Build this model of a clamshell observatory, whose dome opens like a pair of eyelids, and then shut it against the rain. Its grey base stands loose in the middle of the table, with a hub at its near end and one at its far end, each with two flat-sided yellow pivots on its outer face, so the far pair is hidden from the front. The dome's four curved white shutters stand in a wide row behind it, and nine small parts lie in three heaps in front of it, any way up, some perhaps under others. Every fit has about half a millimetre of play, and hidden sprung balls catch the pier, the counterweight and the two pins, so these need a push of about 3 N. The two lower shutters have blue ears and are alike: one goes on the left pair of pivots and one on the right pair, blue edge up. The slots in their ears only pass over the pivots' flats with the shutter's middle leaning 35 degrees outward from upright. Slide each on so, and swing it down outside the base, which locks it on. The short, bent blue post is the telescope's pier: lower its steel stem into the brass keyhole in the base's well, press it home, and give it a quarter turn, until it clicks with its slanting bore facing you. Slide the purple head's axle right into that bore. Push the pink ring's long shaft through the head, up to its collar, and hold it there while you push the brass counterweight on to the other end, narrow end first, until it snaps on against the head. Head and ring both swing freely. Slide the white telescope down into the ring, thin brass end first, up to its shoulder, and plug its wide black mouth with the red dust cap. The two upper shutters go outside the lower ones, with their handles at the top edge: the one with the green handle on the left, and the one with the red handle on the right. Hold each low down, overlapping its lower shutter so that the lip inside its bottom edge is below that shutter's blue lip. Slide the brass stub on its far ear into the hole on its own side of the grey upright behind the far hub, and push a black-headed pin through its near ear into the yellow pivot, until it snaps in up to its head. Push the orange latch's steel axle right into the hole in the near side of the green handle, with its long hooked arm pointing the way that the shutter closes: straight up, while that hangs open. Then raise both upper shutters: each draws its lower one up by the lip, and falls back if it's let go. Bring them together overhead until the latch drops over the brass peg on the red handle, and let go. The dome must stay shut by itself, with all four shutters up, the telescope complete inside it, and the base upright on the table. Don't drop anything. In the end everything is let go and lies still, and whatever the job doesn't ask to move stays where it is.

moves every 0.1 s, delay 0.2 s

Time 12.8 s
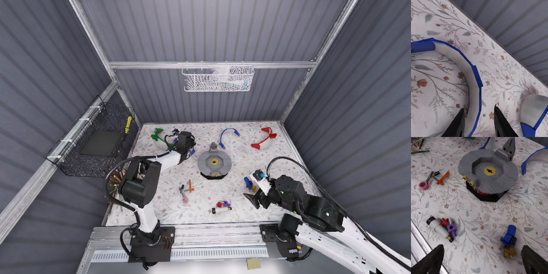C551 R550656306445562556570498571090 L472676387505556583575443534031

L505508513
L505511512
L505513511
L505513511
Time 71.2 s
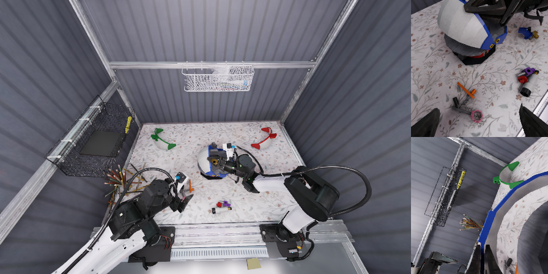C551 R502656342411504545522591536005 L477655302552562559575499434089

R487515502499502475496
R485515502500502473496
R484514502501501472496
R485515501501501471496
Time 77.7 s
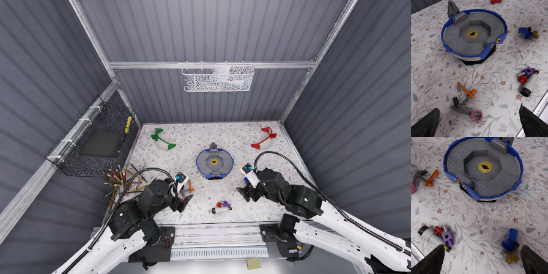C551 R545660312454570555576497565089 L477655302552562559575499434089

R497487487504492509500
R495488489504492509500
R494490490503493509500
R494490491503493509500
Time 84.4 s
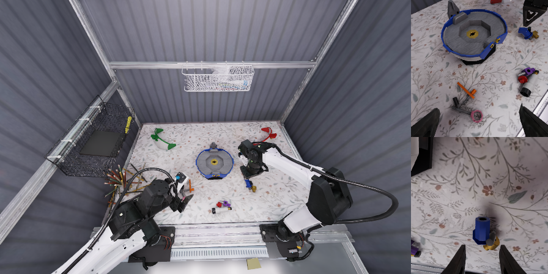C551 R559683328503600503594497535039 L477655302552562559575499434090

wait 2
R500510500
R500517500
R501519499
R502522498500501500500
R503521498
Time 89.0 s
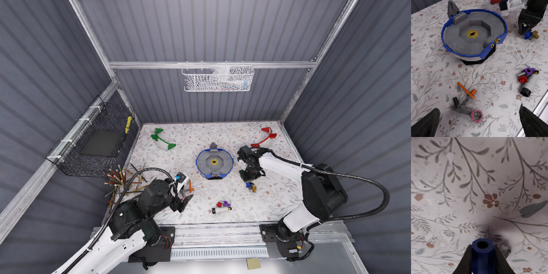C551 R559694328502600502594498533023 L477655302552562559575499434090

hold
hold
hold
hold
hold
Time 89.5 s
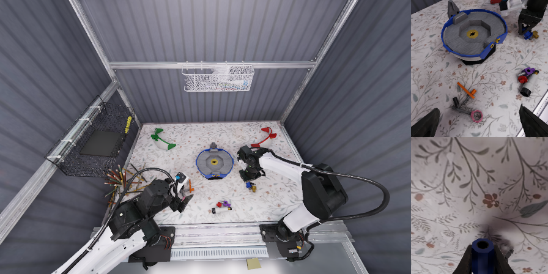C551 R559694328502600502594498533023 L477655302552562559575499434090

hold
hold
hold
hold
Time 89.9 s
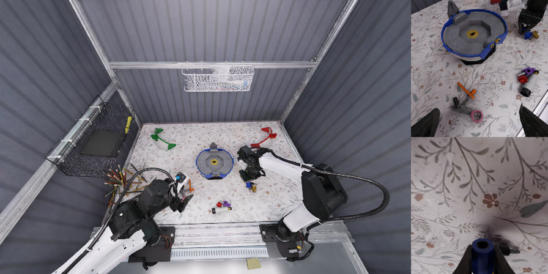C551 R559694328502600502594498533023 L477655302552562559575499434090

hold
hold
hold
hold
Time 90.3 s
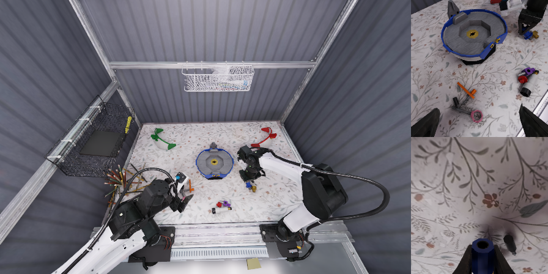C551 R559694328502600502594498533023 L477655302552562559575499434090

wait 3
R491498497
R482496495
R479489495
R478481497
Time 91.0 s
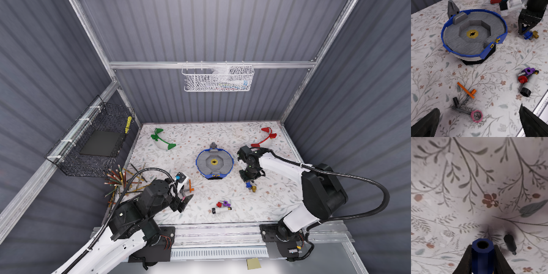C551 R559694327503600502594497533023 L477655302552562559575499434090

R483469502500499503490
R486460505501499505490
R484453508501495510490
R481448508501491513490
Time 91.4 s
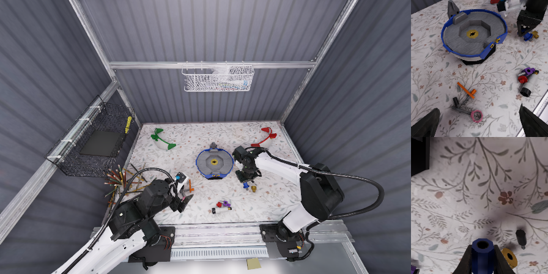C551 R554691327504600502594496534023 L477655302552562559575499434090

R476444511503487518490
R473443513504484521490
R472446513506481523490
R470449513507480523490
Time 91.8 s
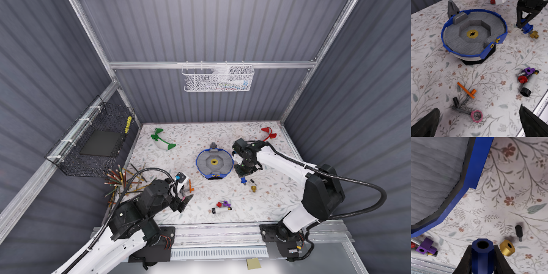C551 R549680330494600502592505540023 L477655302552562559575499434090

R469453513508479524490
R468454514510478524490
R468458514511478524490
R468461515513478524490
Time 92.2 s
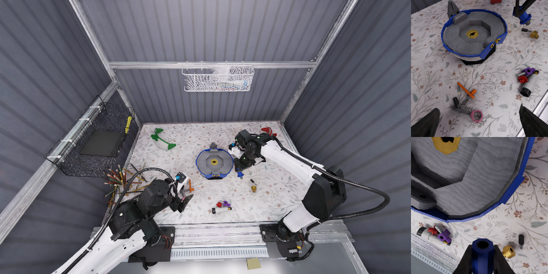C551 R542670334476597502582519554023 L477655302552562559575499434090

R467464517514478524490
R466465520516478524490
R465467521518478524490
R465470522518478524490
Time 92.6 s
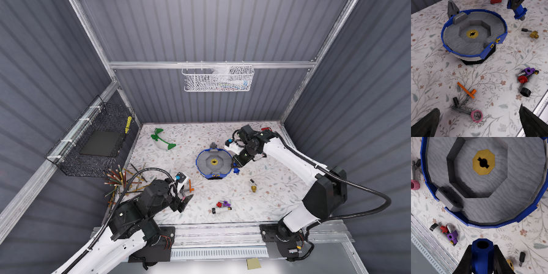C551 R536664336459591502567529568023 L477655302552562559575499434090

R465472522519478524490
R466474522520478524490
R466476521521478524490
R467478520521478524490
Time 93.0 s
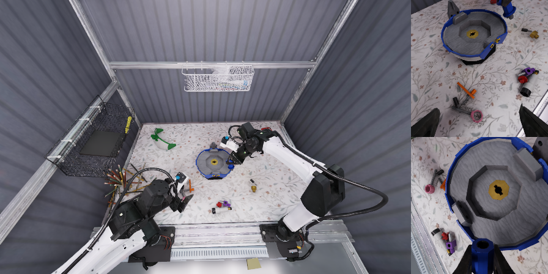C551 R528662341444583503549530582023 L477655302552562559575499434090

R468483518521478523490
R469487517521478523490
R470489517522478523490
R470489517523479523490
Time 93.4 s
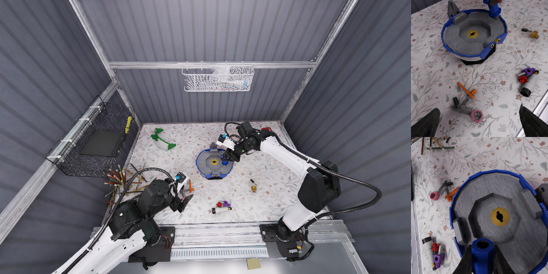C551 R521661346430572503529524593023 L477655302552562559575499434090

R473491516522481522490
R475492514520483520490
R480490511518486517490
R484489509515489514490
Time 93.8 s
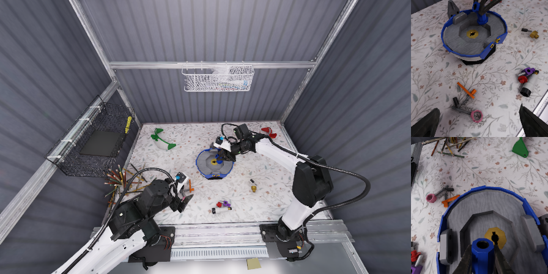C551 R515666349421561500510514598023 L477655302552562559575499434090

R488488507512491512490
R490489506509493511490
R491491504507494510490
R493492503506495509490
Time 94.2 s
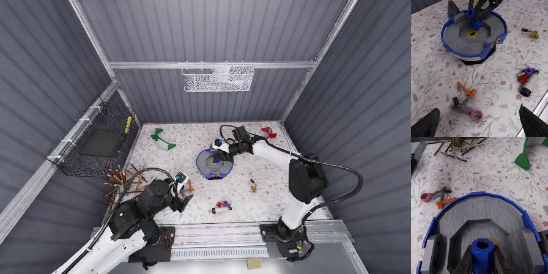C551 R512668351417555499502506600023 L477655302552562559575499434090

R493492504506495508490
R493491504507495508490
R493489504506495508490
R494487503505496508490
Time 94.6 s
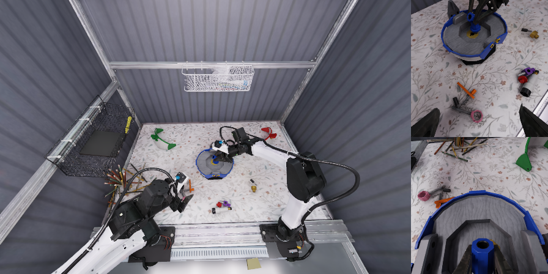C551 R511671351416554498500504600023 L477655302552562559575499434090

R494485503505496507490
R495486502504496507490
R495485502504497507490
R495485502504497507490
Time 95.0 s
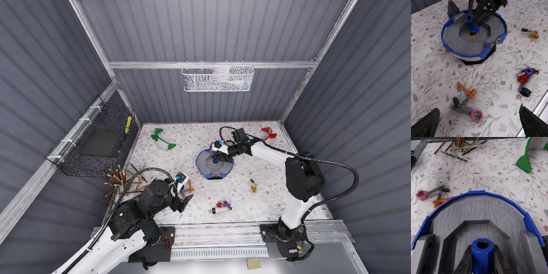C551 R511671351415553498500503600023 L477655302552562559575499434090

R495486502504497506490
R495486502504497506490
R495486502503497506490
R495486502503497506490
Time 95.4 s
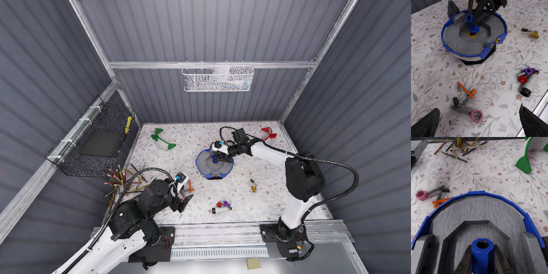C551 R510671351415552498499502600023 L477655302552562559575499434090

R495486502503497506490
R495486502503497506490
R495486502503497506490
R496486502503497505490
R497488503503498504490
R497490503503499503490
R497491504503499503490
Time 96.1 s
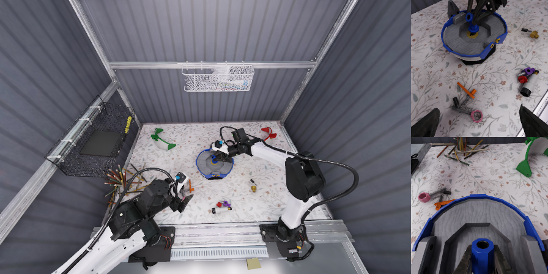C551 R510670351414550497498502600023 L477655302552562559575499434090

R498491504503499502490
R498492503503499502490
R498492503502499502490
R498492503
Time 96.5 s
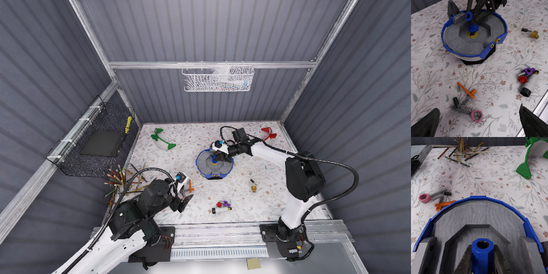C551 R510670351413549497497502600023 L477655302552562559575499434090

R498492503
R499493503
R498493504
R499493504
R498493504
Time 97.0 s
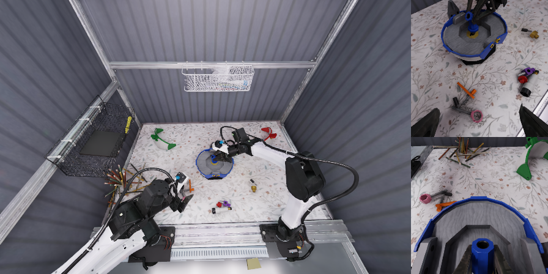C551 R510669351413549496497502600023 L477655302552562559575499434090

R498493503
R498493503
R498491504503500501490
R497489506504500501490
R497489506504500501490
R498490505504500501490
R498493504503500500490
R499494503
R499495502
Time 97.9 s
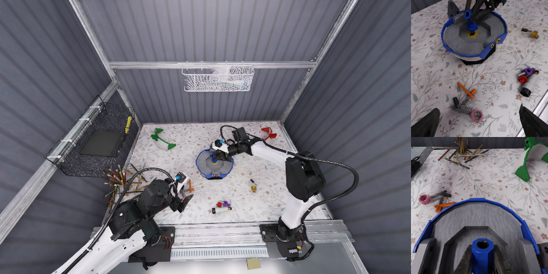C551 R509669352412548497497501600023 L477655302552562559575499434090

R499495502
R499498502501500500490
R500501502
R500503503
R501505504
R501506503
R501505503
R500503501
R500503500
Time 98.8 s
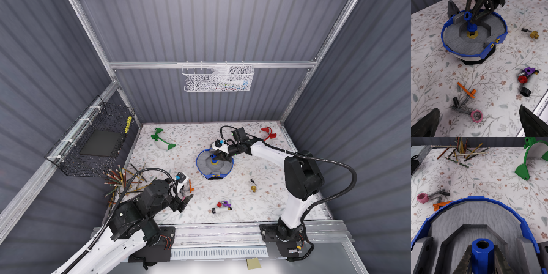C551 R510670352412548497497501600023 L477655302552562559575499434090

R500502499
R500502499
R501503499
R501503499
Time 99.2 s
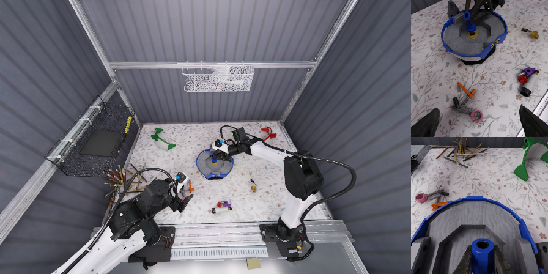C551 R509670353412548497497500600023 L477655302552562559575499434090

R501503499
R501502499
R501502499
R500502499
R500502499
R500502498
R500502498
R500502499
R501502498
R501502498
R501502498
R500502498
R501502498
R500502499
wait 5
R500502499
R500503499
R500504499
R500504500
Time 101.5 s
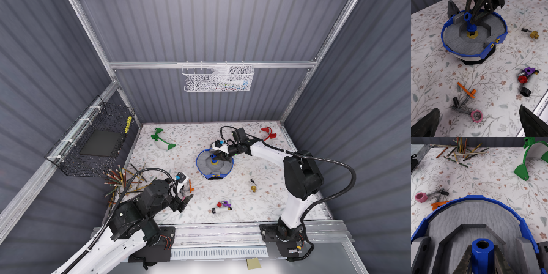C551 R510671353412548497497500600023 L477655302552562559575499434090

R500503500
hold
hold
hold
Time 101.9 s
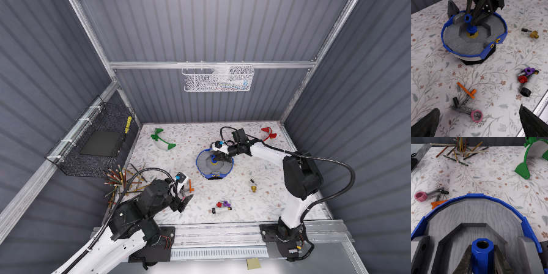C551 R510672353412548497497500600023 L477655302552562559575499434090

R502509499497500497490
R505519498495501495490
R505520498495501495490
R504516497496501495490
R505513497497501496490
R505514497497501496490
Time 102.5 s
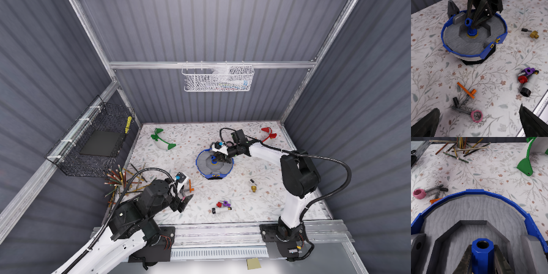C551 R509675353413549496496501600023 L477655302552562559575499434090

R505516497497501496490
R505518497497502496490
R506522496495502494490
R508524496494503492490
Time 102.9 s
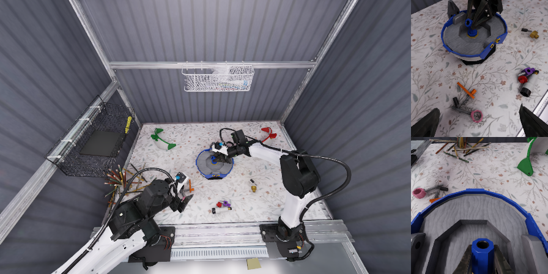C551 R510675353413549496495500600023 L477655302552562559575499434090

R509527495493503491490
R509528495493503490490
R510530494492504490490
R511533494491504488490
R512536493491504487490
R513538492490505486490
R514540492490505486490
R514540492490505486490
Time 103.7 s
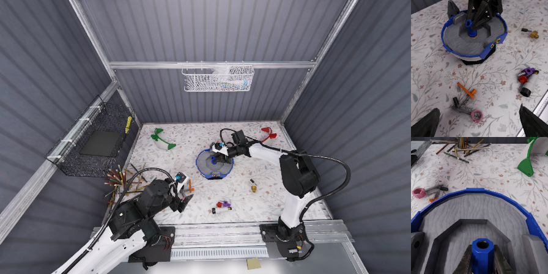C551 R510676353412548496495500600023 L477655302552562559575499434090

R513540492490505486490
R513540492490505486490
R513540492490505486490
R514540492490505486490
R513540492490505486490
R514540492490505486490
R513540492490505486490
R510530494492504489490
R507519496494503492490
R504509498497502495514
R501499500499501498514
R501500500499501499511
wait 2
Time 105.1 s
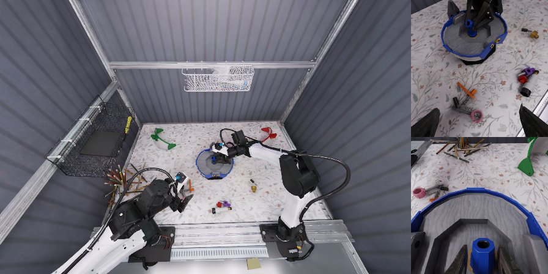C551 R510676352412548496495501600035 L477655302552562559575499434090

R500500500500500500500
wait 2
R507493500
R513485500
R519479497499502499500
R521472494499503498500
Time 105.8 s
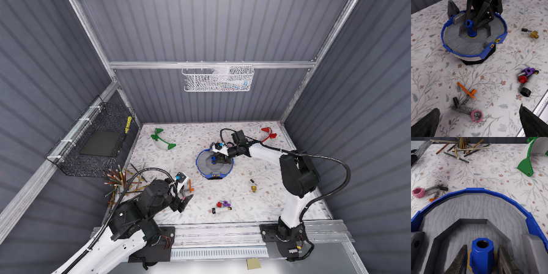C551 R510676353412548496495501600035 L477655302552562559575499434090

R521467484500507496500
R523469476500510493500
R525479468498515489500 L508503512498503507460
R527487468496520486500 L516506523497507513460
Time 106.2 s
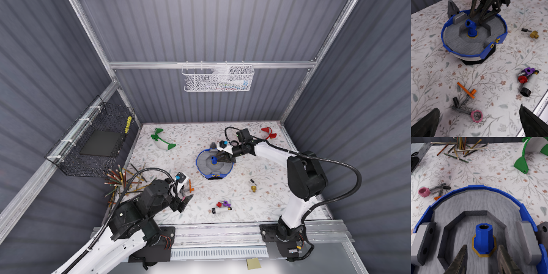C551 R516671351413549498499502600035 L477655302552562559575499434090

R521495479496517488500 L516504523498507512467
R520496478496519488540 L521500527500510512488
R522496477497521488540 L523495529501512512493
R519498479497518490536 L520489525503511508500
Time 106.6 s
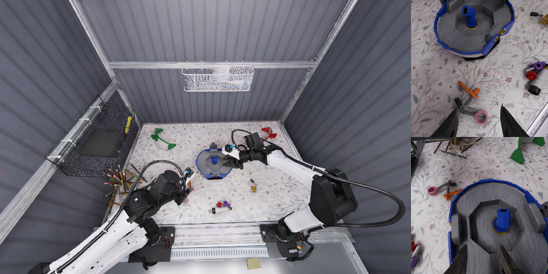C551 R524665341418556509513503599044 L480660307545573552573504431043

R521492478499519491516 L521496528501512510500
R523492478500522491508 L520502526499514512500
R521498479499519492500 L517496523499512509500
R523494477500520493500 L517499523498513510500
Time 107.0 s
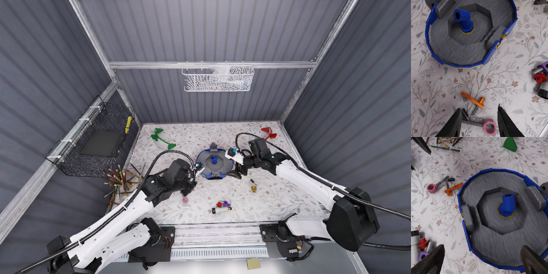C551 R529664333424562520528503596089 L487661316540579546565511424039

R526494478500522494500 L515502521496514511500
R525497478499520494500 L515502519496513510500
R527494476500521496500 L515505518494513511500
R529494476501522498500 L513506516493514511500
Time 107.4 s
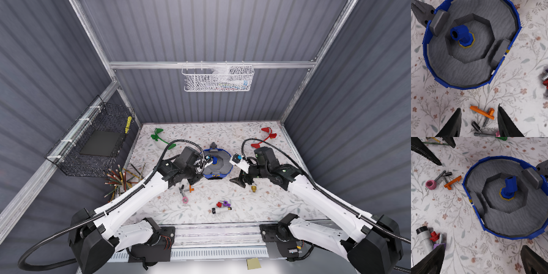C551 R535661324431566531542501591089 L494661326537584539554515417039

R529496474501521498500 L512505516493514511500
R531494473502521500500 L511507516492514511500
R532493474502521501500 L510508514491515511500
R533496473501521501500 L511507514490515511500
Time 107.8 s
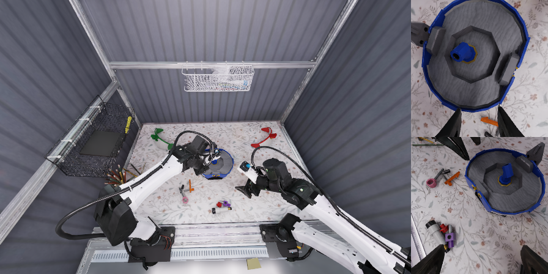C551 R541658314436564542555500584089 L500662334533589532542516411039

R526498485500517500500 L512509515489515511500
R519500498500514499500 L510510512488515511500
R513504507499511497500 L508510509488515510500
R510501507501509498500 L500509499489511508500
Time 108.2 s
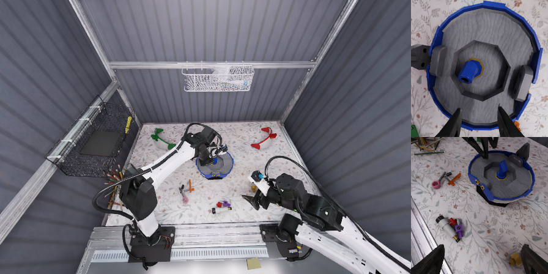C551 R547655304438561550563501577089 L506663344529593523529514405039

R507499507502507499500 L498507496490509508500
R506498507502506499500 L497506494490508507500
R505498506502505499500 L501505498491508506500
R505497506503505499500 L499509497490507506500
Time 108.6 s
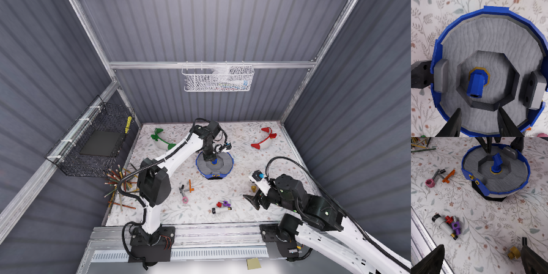C551 R549656304442563552567501574089 L510664349525596515518511402039

R505497506503505499500 L497509495490506506500
R505497506503504499500 L496508494490506506500
R504497505503504499500 L496507494491505505500
R504497505503504499500 L497507494491505505500
